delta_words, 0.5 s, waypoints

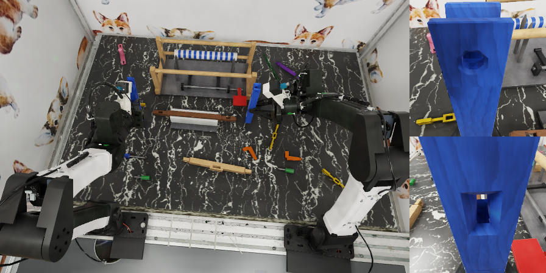R 160 689 405, -95 30 11, 12 0 99, 22. L -224 683 420, 9 41 91, 99 4 -12, 20. Camera 801, 1 92 40, 100 -1 0

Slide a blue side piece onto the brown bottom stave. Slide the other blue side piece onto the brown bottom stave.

R left 5 up 2 near 2 ccw 1 tipleft 2 close 22 L right 10 up 23 away 5 tipaway 8 ccw 1 tipright 3 close 20
